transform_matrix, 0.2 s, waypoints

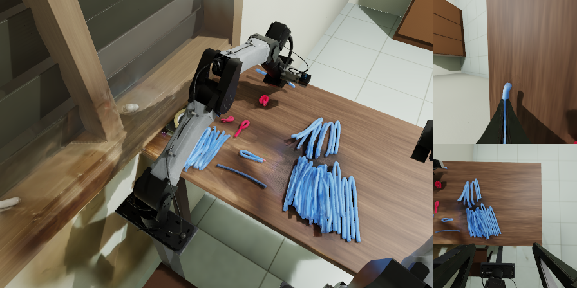R 270 -261 308, 48 2 -88, 2 -100 -1, 92. L 636 152 37, 53 -30 -79, -83 0 -56, 5. Camera -191 -83 734, 52 33 -79, 54 -84 0
right matrix: 0.878 0.021 0.478 0.270 0.015 -1.000 0.016 -0.261 0.479 -0.007 -0.878 0.308; gripper: 0.092
left matrix: -0.162 -0.831 0.532 0.636 -0.955 -0.004 -0.298 0.152 0.250 -0.556 -0.793 0.037; gripper: 0.005

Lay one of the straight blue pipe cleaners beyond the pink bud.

right matrix: 0.877 0.021 0.479 0.270 0.015 -1.000 0.016 -0.261 0.479 -0.007 -0.878 0.308
left matrix: -0.191 -0.827 0.529 0.639 -0.942 0.004 -0.335 0.153 0.275 -0.562 -0.780 0.030; gripper: 0.000
